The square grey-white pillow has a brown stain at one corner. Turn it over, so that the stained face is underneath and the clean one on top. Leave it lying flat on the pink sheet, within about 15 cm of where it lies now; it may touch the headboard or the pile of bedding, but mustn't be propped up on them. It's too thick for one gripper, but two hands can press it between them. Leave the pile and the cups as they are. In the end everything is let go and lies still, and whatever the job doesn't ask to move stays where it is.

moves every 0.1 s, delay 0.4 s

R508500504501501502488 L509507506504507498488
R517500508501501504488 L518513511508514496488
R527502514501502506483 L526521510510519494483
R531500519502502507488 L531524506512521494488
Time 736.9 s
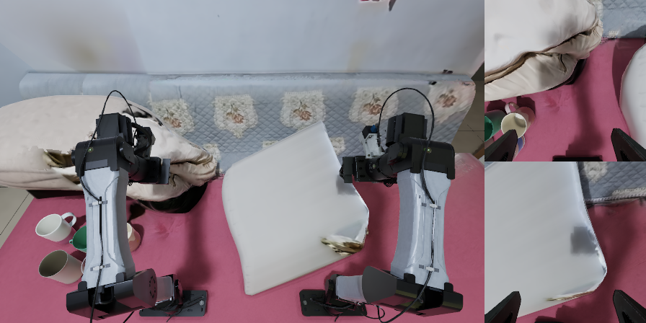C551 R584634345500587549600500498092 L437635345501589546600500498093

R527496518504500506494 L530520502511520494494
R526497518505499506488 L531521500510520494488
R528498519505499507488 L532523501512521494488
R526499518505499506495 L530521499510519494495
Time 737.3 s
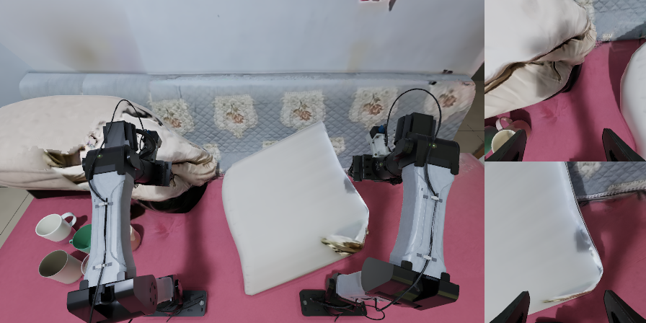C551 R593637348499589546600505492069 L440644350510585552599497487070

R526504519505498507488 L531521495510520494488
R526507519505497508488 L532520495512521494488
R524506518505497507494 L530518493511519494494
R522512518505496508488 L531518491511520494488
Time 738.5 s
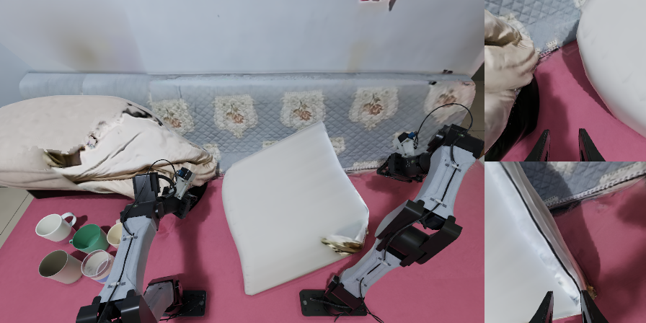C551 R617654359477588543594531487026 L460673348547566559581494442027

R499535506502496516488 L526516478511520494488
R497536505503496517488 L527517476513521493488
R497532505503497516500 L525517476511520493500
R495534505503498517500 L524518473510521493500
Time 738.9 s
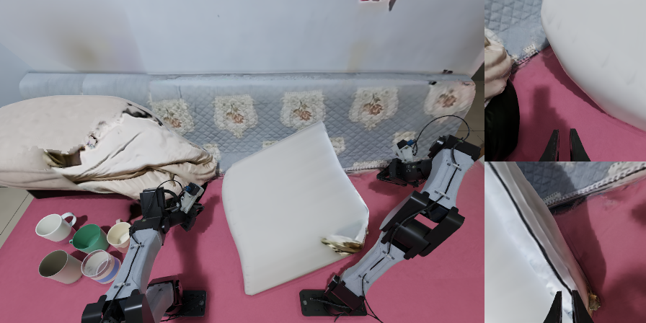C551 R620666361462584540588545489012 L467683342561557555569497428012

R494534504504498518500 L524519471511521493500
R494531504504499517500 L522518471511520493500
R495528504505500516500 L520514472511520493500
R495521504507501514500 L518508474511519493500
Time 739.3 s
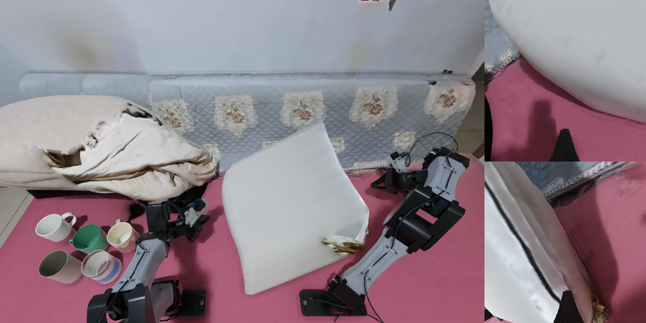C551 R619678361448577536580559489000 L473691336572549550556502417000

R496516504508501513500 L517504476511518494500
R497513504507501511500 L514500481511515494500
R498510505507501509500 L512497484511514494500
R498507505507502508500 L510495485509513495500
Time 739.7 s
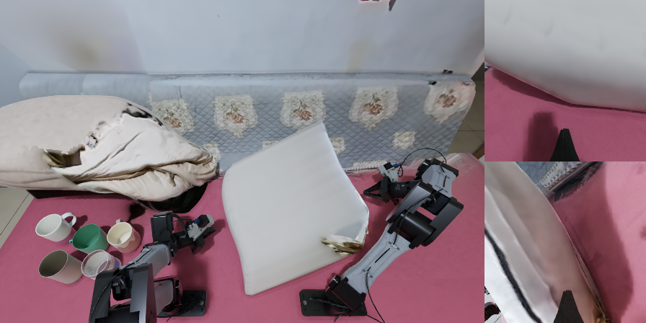C551 R616688360436568535569571488000 L478699328581542541542506409000

R499505504507502507500 L509494486509512495500
R500504504507502507500 L508493489510511495500
R501505504506502506500 L507492490509510495500
R501506504506502506500 L507492490508509495500
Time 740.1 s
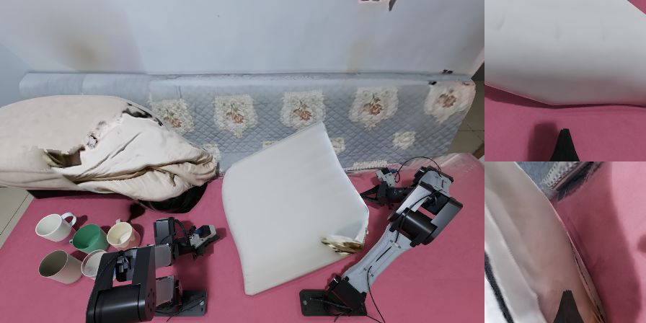C551 R615692360431562537563577490000 L480702323586537534533510406000

R500505503506502506500 L506491494509508495500
R500503503505502505500 L505491497508506495500
R501502503505502503500 L504492499506505496500
R502501503504502502500 L503492500504504496500
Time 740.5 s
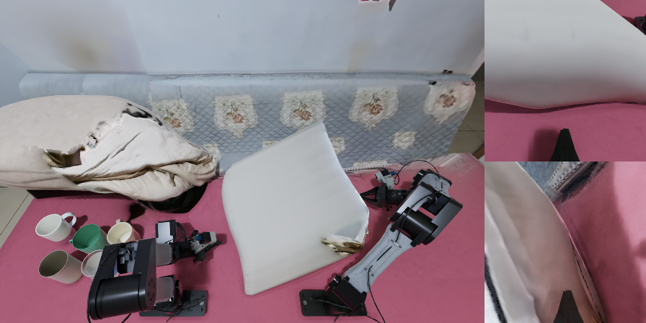C551 R615693361428558539559580491000 L482702319590534528525513404000

R502501503504502502500 L503492500504503496500
R502500503504502502500 L502491502504503496500
R502500502503501502500 L502492502503502497500
L501494503502501498500
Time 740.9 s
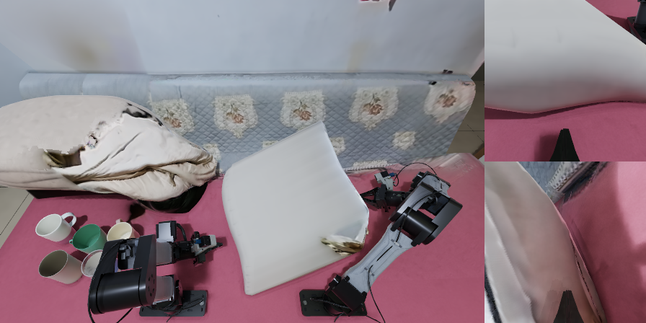C551 R614694360427555540557582492000 L483702318591532525521517404000

R501501501 L500496504
L500497504
L500498503
hold
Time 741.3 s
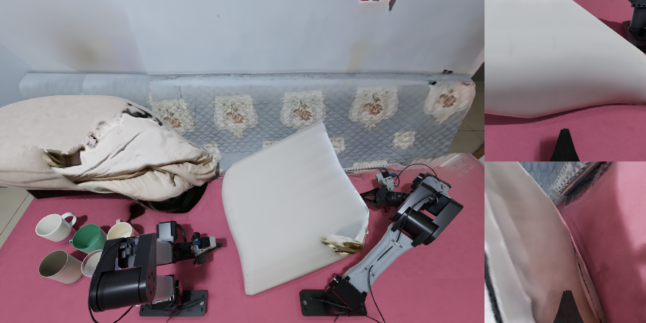C551 R615694361427553543555583493000 L483701317593529524519518404000

hold
R499509502498500501500 L503498499500501500500
R498518503496499502500 L506496498501503499500
R492525501493498504500 L510496500501505498500
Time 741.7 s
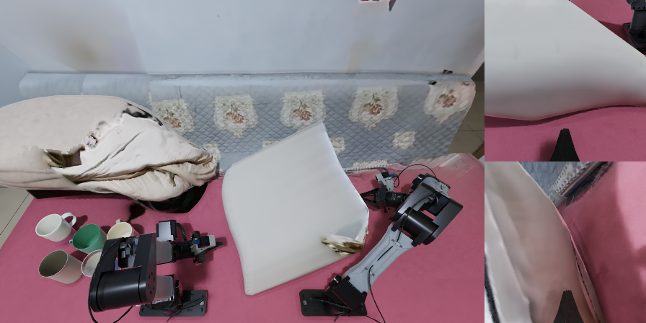C551 R615695361426552543555583494000 L484700318593528524519519404000

R489526499492497504500 L511498501500506498500
R490516498494498502500 L508501500496505498500
R485511497493497502500 L510502502496506498500
R481508495491496503500 L512501504498507498500
R480508494491496503500 L513502503498507498500
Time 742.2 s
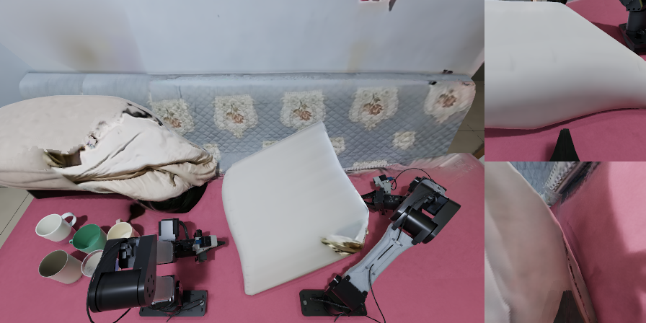C551 R614701361424550542552585491000 L486699318594526520514523404000

R481508493492496502500 L509502502497505498500
R482506493492496502500 L506501501497503499500
R484504494493496501500 L505500501498502499500
R484503494494496500500 L505500501499502499500
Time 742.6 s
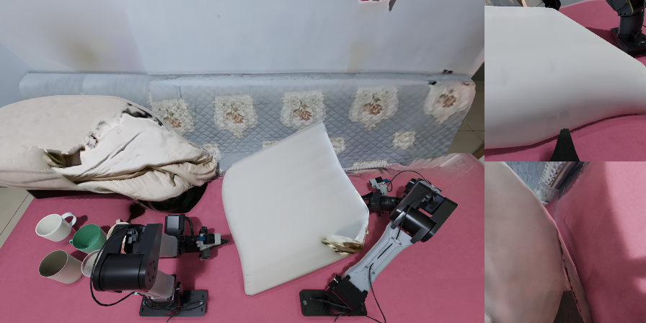C551 R612703361423550539550586490000 L490699320596525512506523403000

R482503493493496500500 L505502501498503500500
R480503492493495501500 L504502501497503500500
R481502492493495500500 L503502501
R482502493493494499500 L501502499
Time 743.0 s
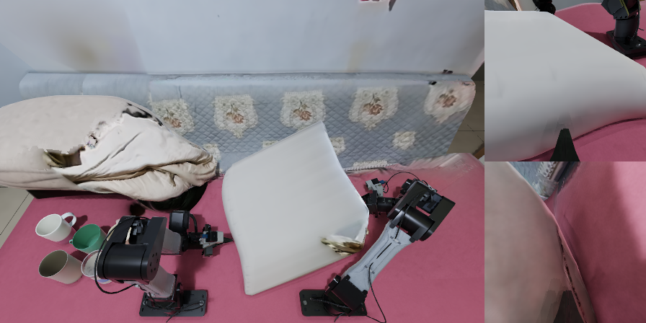C551 R610704360421549537549587488000 L492699320597523508503523403000

R483501493493494499500 L500503498
R483501493493494499500 L500503498
R483501493493494499500 L500503498
R483501493493494499500 L500502498
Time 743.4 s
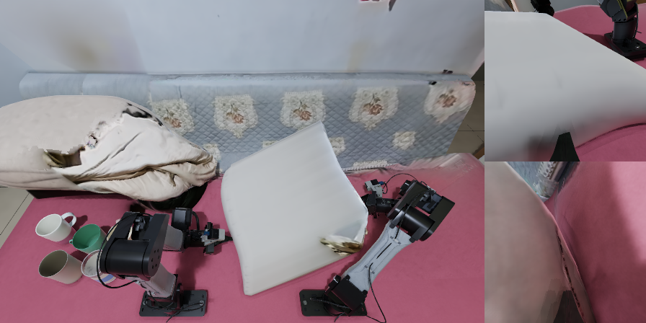C551 R609704360421548538547587488000 L493698321597523506501520402000

R484501493494494499500 L500502498
R484501494494494499500 L500502498
R484501494494494499500 L500502498
R484501494494494499500 L500502498
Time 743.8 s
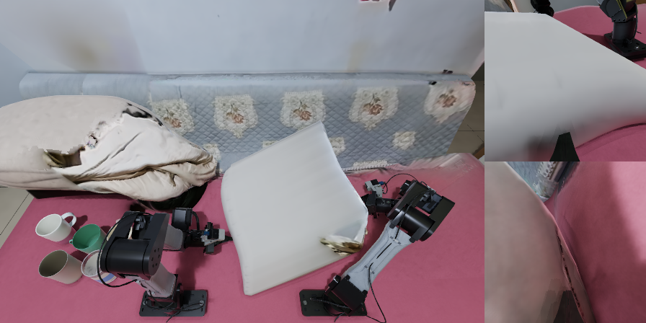C551 R609704360421548538547587487000 L493698321597523505501521402000

R484501494494494499500 L500502498
R484501494494494499500 L500502498
R484501494494494499500 L500502498
R481502493492493501500 L505501502501502500500
R477504493489492503500 L510499506502504499500
R475504492489491503500 L510499505502504499500
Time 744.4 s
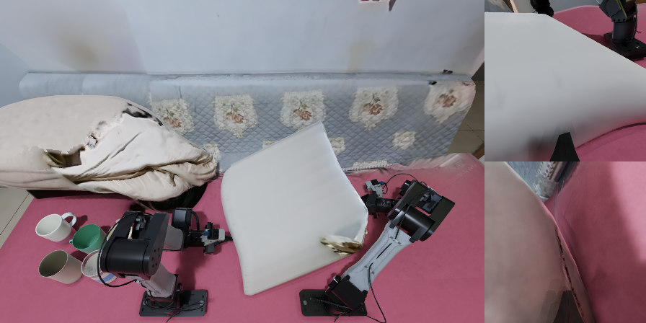C551 R609704360421548538547587487000 L493698321597523505500521402000

R472503491488491504500 L509498506502502499500
R470497490489493506500 L507493508503501499500
R468490489489495507500 L504488507503500498500
R467477489491499508500 L502480508504499496500
R467464488492503510500 L500472510507499495500
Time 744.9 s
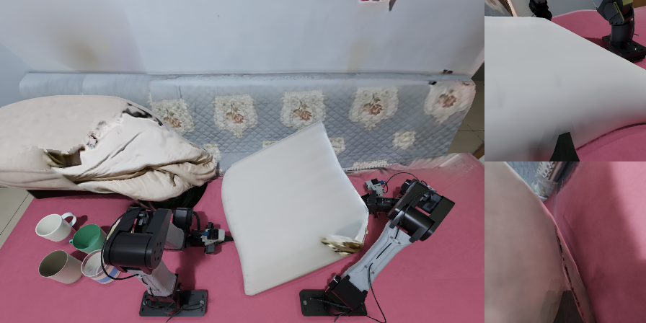C551 R610704360422550538549586488000 L494699322598520504499522403000

R466453487494507511500 L498468514508498494500
R465448490496509513500 L497466516510499493500
R464446491497512516500 L497470520510500493500
R464446492498515518500 L498472522511501493500
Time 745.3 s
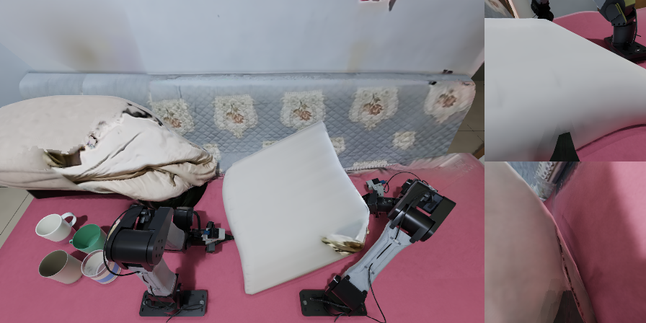C551 R610703359423551539550585487000 L494698323598519505501522402000

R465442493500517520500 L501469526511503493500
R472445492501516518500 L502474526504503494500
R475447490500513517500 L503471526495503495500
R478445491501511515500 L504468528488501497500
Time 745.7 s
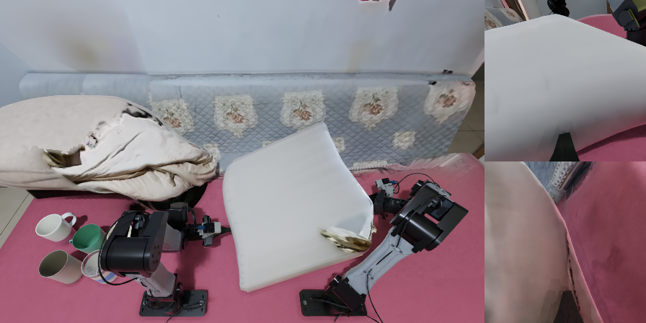C551 R608689355428547551544588481000 L491690330598512513508536407000

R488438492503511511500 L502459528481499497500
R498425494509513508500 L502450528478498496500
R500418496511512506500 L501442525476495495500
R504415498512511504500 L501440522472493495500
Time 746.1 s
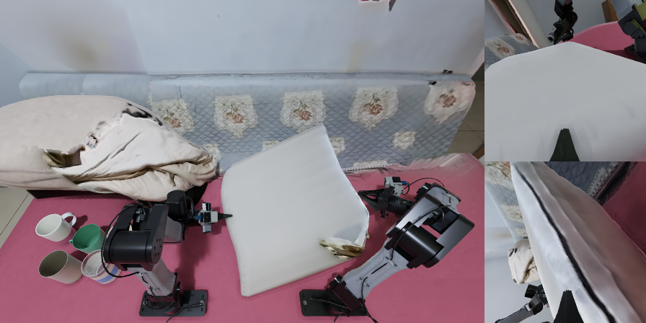C551 R603673353432536564530593480000 L492682337600506508505540409000

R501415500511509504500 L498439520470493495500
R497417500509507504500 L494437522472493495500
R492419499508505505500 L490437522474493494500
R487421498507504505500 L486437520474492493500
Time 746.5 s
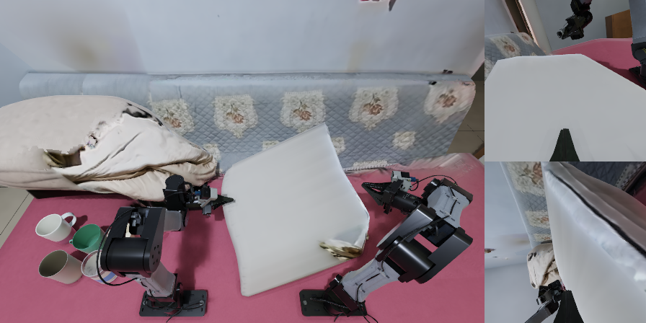C551 R600654351436528571522596481000 L493668345600503507506523403000

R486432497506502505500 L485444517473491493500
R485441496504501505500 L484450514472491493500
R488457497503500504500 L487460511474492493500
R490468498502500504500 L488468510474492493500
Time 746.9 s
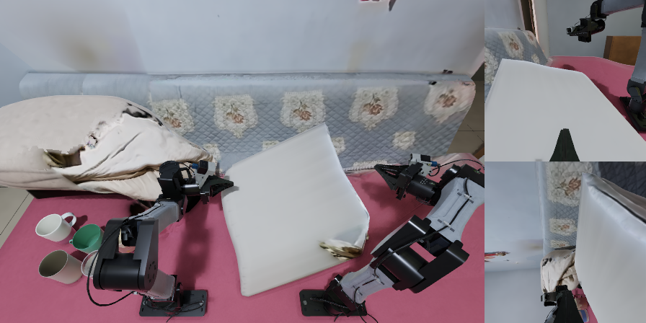C551 R600631352441522578520597488000 L493651350600501508508497400000

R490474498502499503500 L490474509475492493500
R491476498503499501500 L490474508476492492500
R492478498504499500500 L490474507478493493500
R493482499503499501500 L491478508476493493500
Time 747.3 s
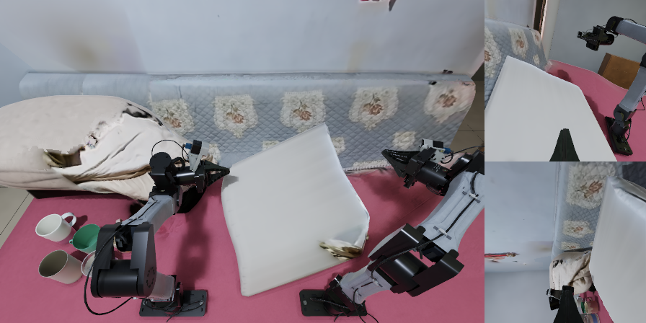C551 R598617352442518579516598490000 L491640353599499511510467406000

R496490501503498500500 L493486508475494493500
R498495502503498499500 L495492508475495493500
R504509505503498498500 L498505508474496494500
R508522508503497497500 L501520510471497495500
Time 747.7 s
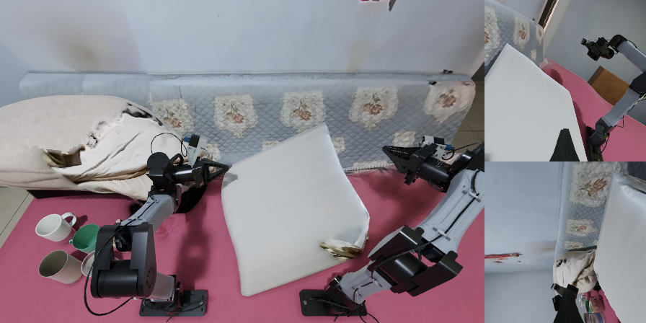C551 R597614352441517579514598490000 L490637354599497513509443418000

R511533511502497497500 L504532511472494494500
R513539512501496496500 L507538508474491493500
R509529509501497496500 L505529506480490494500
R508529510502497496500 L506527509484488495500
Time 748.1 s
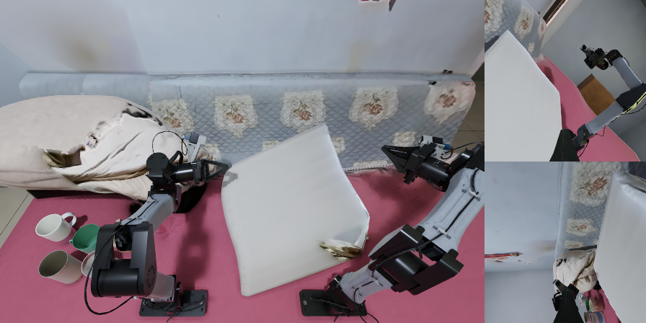C551 R597615353440517578515598490000 L490637354599497513507427432000

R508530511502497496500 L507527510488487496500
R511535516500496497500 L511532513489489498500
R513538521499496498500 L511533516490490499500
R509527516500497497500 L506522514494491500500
